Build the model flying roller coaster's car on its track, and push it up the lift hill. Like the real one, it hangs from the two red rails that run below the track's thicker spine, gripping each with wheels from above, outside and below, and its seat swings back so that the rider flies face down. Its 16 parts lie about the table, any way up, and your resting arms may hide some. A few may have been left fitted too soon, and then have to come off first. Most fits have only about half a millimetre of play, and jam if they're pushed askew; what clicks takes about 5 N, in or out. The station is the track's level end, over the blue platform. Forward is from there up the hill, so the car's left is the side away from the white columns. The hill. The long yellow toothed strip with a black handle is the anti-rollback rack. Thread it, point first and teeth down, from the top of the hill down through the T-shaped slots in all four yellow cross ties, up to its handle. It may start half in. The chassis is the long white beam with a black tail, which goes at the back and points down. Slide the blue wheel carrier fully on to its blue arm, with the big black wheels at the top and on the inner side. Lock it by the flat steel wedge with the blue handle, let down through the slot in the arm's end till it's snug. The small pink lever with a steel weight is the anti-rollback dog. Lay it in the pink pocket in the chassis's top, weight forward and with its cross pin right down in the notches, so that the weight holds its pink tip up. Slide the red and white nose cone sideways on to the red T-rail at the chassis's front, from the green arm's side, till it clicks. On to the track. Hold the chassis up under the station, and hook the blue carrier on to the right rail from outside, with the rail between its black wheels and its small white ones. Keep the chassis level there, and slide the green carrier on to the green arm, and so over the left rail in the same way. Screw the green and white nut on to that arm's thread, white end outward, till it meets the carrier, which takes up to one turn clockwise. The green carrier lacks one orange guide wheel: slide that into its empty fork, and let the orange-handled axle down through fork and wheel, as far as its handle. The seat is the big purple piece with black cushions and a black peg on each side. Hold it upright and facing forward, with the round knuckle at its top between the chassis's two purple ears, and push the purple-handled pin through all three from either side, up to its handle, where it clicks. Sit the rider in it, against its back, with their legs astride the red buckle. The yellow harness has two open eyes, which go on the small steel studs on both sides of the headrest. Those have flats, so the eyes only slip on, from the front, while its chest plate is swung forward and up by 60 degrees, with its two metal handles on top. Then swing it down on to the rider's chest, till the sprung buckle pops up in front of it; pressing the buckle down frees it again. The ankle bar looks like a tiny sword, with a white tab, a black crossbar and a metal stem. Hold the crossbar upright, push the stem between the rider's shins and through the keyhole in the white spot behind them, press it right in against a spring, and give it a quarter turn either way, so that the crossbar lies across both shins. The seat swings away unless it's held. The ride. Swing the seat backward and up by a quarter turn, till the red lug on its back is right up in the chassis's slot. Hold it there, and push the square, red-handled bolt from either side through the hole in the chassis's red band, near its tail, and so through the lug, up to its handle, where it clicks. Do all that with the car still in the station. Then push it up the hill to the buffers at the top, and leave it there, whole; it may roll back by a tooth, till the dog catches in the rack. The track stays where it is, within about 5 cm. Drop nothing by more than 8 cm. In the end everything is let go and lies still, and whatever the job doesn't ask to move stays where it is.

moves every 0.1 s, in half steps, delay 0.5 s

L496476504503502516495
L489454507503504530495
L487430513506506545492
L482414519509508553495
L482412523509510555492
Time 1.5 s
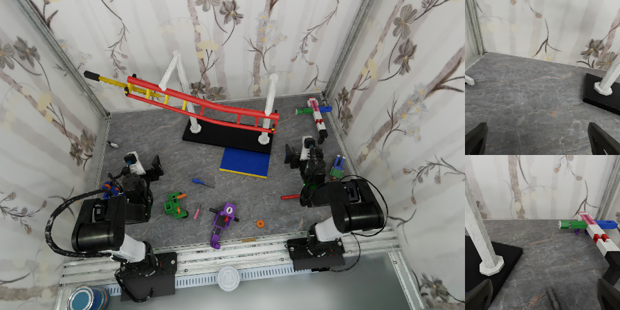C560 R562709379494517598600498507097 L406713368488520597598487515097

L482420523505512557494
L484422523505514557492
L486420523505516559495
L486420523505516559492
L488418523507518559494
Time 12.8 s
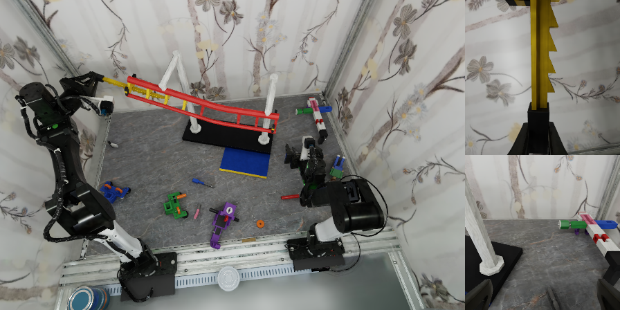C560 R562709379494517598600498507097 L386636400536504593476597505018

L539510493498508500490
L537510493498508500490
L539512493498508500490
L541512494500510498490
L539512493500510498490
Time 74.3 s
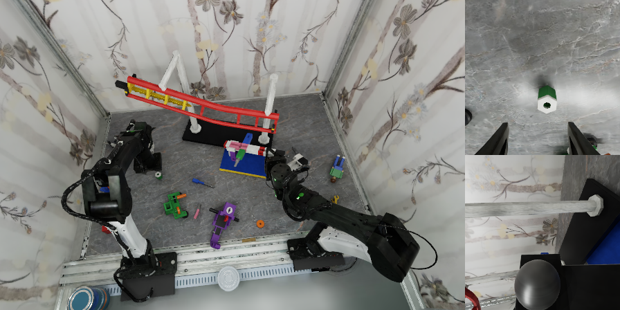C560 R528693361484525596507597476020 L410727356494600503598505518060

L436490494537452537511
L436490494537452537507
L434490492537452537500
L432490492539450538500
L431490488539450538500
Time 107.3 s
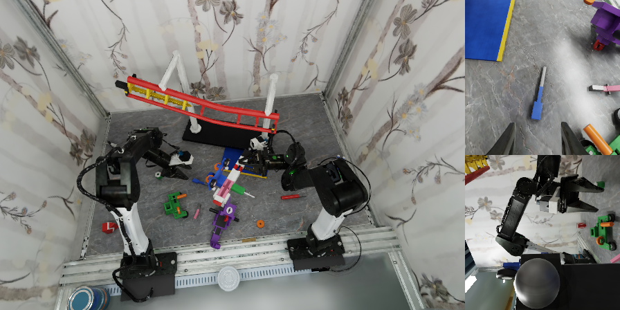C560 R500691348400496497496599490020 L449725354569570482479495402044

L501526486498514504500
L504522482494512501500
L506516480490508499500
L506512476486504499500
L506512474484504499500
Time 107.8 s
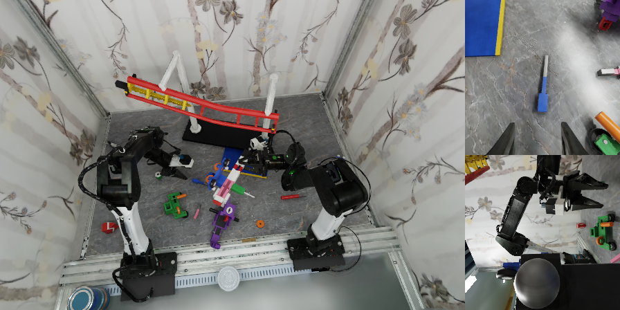C560 R500691349400496497496599490020 L448728356564575483472503404043

L506510474482502498500
L506510474482502496500
L506510472482502496500
L508510475482502496500
L506510474482502496500
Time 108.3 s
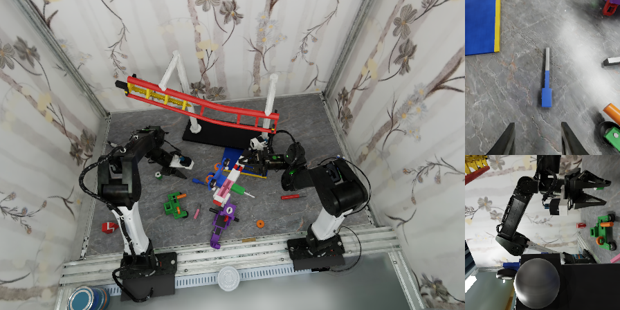C560 R500691349400496497496599490020 L447729357562577485468507406043

L506510474482502496500
L506510474482502496500
L508508475482502496500
L506508474482502496500
L506506474482502496500
L508500477484502497500
L508498477484500497500
L508498477486500497500
L508498477486500497500
L508498477486500497500
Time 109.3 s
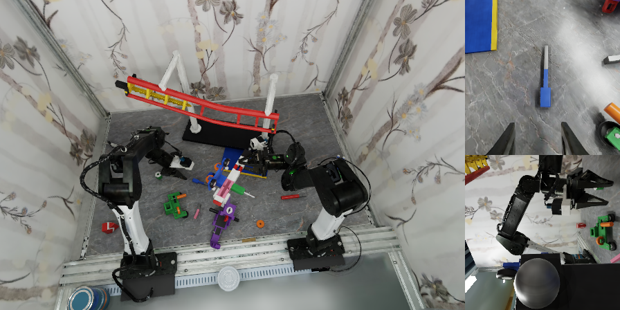C560 R500691349400496497496599490020 L447731357562577483467506406043

L508498477486500497500
L506498476486500497500
L506498478486500497500
L506498482488500497500
L505500486490500497500
L505500488492500497500
L505500490492500497500
L505500490492500497500
L517514491492500497500
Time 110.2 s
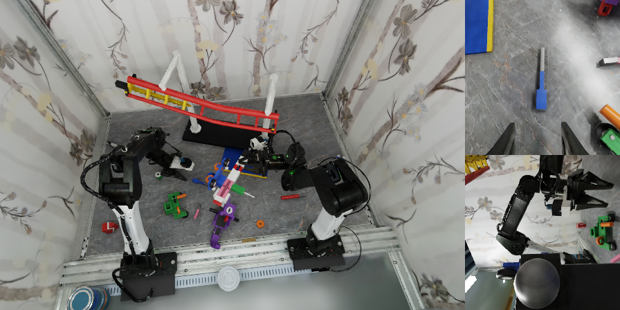C560 R500691349400496497496599490020 L447731355562576481467503406043

L527524492492500497500
L533532495492502497500
L524526496494500497500
L519526494494496497500
L515522493494496495500
L517522491494496495500
L515516493494496495500
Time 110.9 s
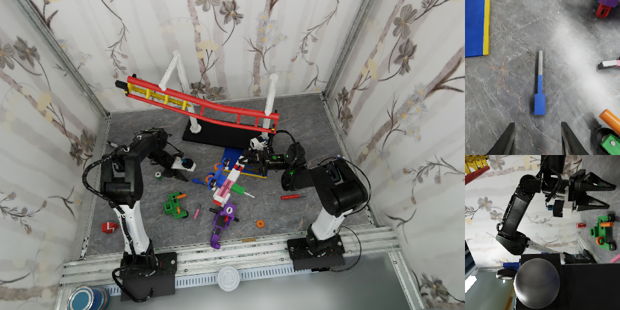C560 R500691349400496497496599490020 L450732355561576479465502407043

L517516491494496495500
L515518491494496495500
L517520489494496495500
L517518489494496495500
L515514491494496495500
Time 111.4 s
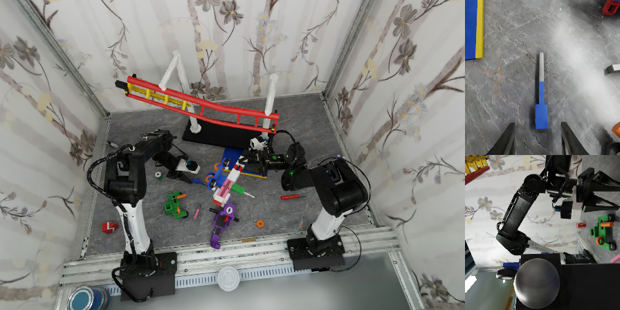C560 R500691349400496497496599490020 L452736354561577478464502407043

L510508495494496495500
L508506497494496495500
L507506495492496495500
L507506495492496495500
L507504493495498493500
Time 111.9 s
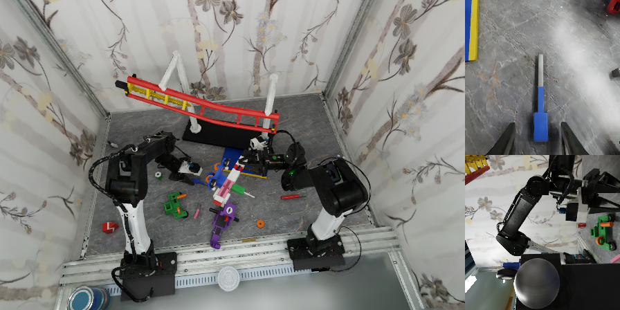C560 R500691349400496497496599490020 L454738354560577479464502407043

L507504495495498493500
L507502495495498493500
L507504495494498495500
L507504495494498495500
L507504495494498495500
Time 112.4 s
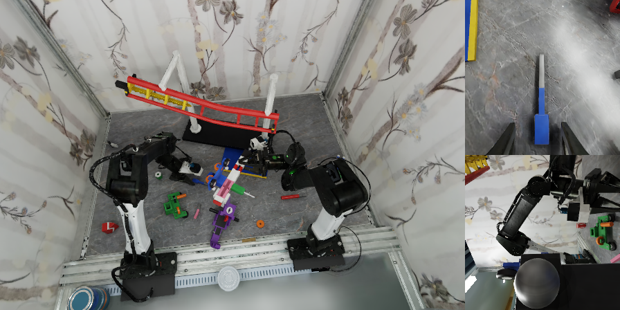C560 R500691349400496497496599490020 L454739354560577479465502406043

L507504495494498495500
L507504495494498495500
L507502495494498495500
L504500496
L502498496
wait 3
L500500498498498500461
L500500498498498500461
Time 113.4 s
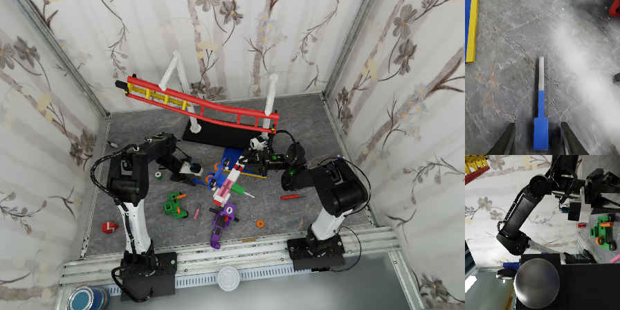C560 R500691349400496497496599490020 L455739353562575478465501406043

L500500498498498500483
L500500498500500500492
L500500498500500500492
L500500498500500500492
L500482498
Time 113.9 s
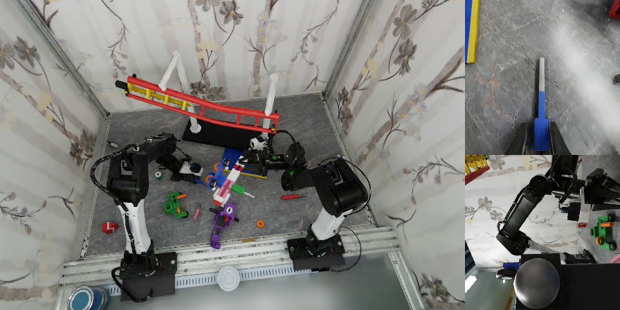C560 R500691349400496497496599490020 L455739353562575478466501406018

L500464498
L500448496
L500432500
L502436504
L501446506506500499490
L502458504
L502468502
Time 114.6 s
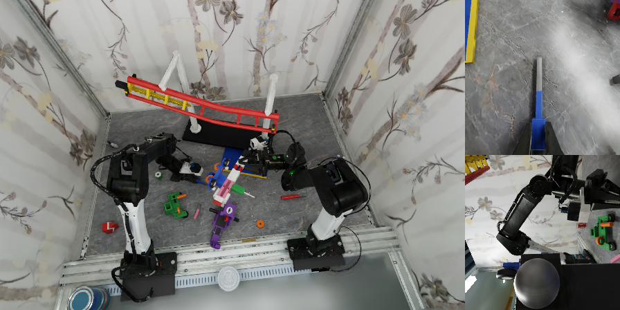C560 R500691349400496497496599490020 L455738352562575476466498406013

L502468504506500499490
L501468506506500499490
L501468506506500499490
L501468506508500499490
L501470508508500499490
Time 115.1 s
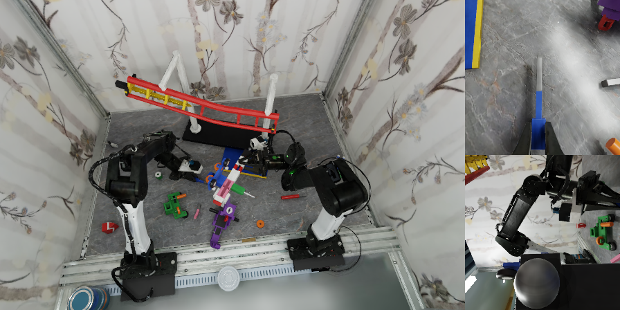C560 R500691349400496497496599490020 L455734352562575475466497406013

L501470508508500499490
L501470508508500499490
L501470508508500499490
L501470508508500499490
L501472508508500499490
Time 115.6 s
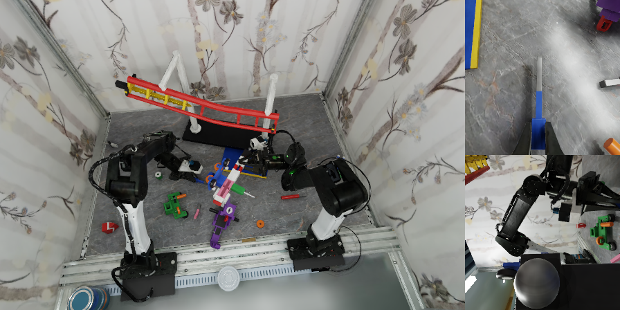C560 R500691349400496497496599490020 L455734352562574475466497406013

L501478506
L500490502
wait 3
L487488493500484498490
L473476486500466496490
L462466481500454496490
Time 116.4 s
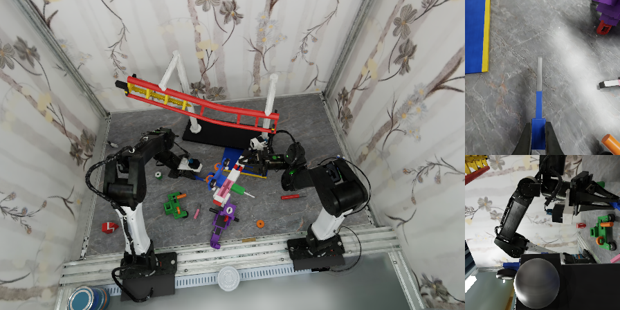C560 R500691349400496497496599490020 L455730353562575478466501406013

L453464490504444496490
L454468498506442497490
L456476496505442494490
L456476500505442494490
L454476502505442494490
L454474502505440494490
L454472500505440494490
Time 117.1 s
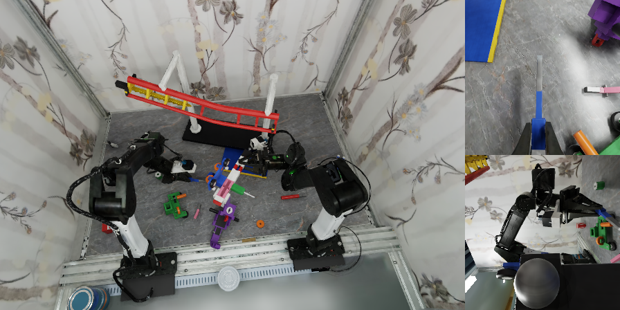C560 R500691349400496497496599490020 L449723347566575494490501401013

L452472502505440494490
L450472502505440494490
R475512512512500501490 L448476501502442496490
R452524524526498500490 L446478501502442498490
R454522526526498500490 L455490508502456500490
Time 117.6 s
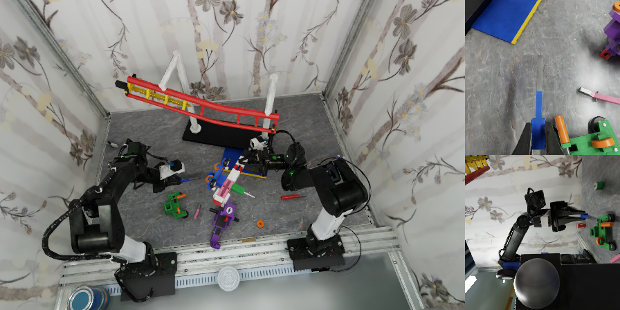C560 R500691349400496497496599490020 L441716342566573519525502403013

R447526527530498499490 L455494508502458502490
R449532530533500495490 L451496508500456502490
R447538531531500495490 L451496506502458504490
R445550529533498491490 L445486505504452504490
R445554529539496489490 L440484503504446504490
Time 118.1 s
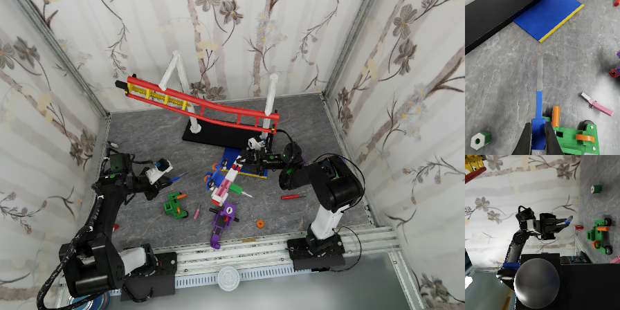C560 R496695351400497496497600495020 L435708339559569541555502417013

R446550525545494490490 L432482498502440504490
R448544520547492492490 L430480496502436502490
R467530507535492495490 L428480494500434502490
R480516500522492496490 L428484492498434500490
R490504495512494497490 L442496499496450502490
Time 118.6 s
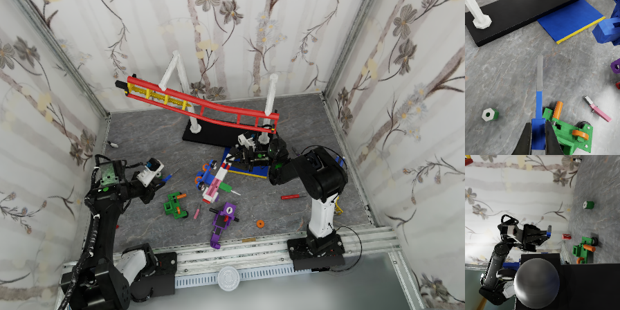C560 R487703358400501495500599513020 L429703337550568554573501432013

R491498493508494499490 L442496501496452502490
R493494491506494501490 L444492501498454502490
R493492491506494503490 L442486503500454504490
R491490491506494503490 L449486508503464506490
R491490491506494503490 L451480510505468507490
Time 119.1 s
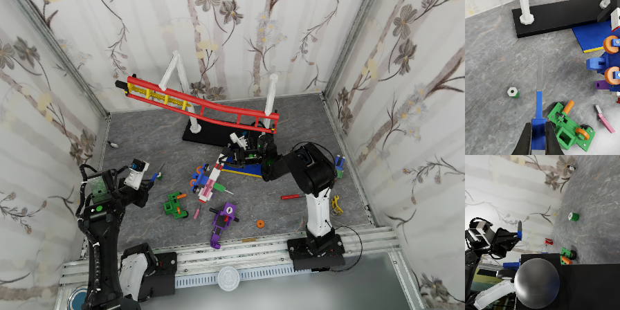C560 R482709361400506494504595530020 L422697334532566568590502456014

R493490491506492503490 L453478512507470509490
R493490489506492503490 L453476512507470509490
R491490489506492503490 L455472512507470509490
R491490489506492503490 L455468514509470509490
R493490489506492503490 L453468514509472509490
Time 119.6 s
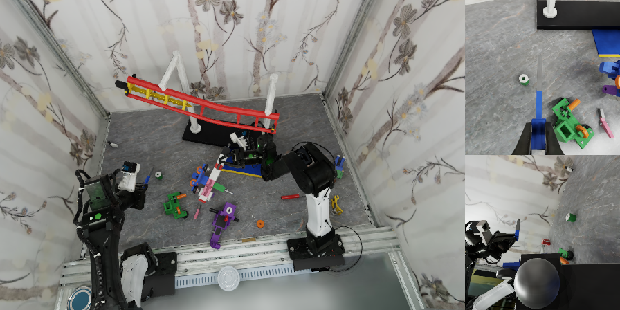C560 R482709361400507495505595531020 L417696331520568571597498475014

R493490489506492503490 L457472514509476511490
R493490489506492503490 L462476517509480511490
R491490489504492502490 L466478519509484511490
R491490489504492502490 L468478519509486511490
R493490489504492502490 L470476519511488511490
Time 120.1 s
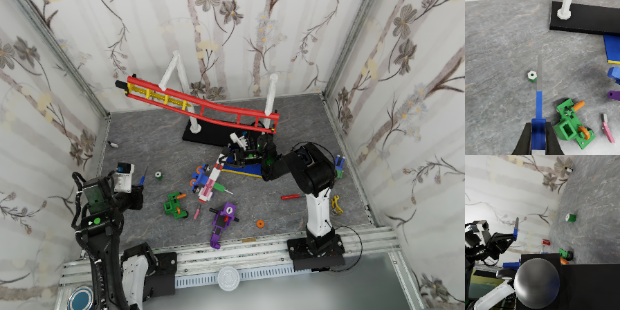C560 R482709362400507495506595531020 L414695329512568572599496486014

R493492489504492502490 L470476519511490511490
R493492489504494502490 L472476522511490511490
R493492489504494502490 L472478522511490511490
R493492489504494502490 L472478522511490511490
R493492491504494502490 L472478522511492511490
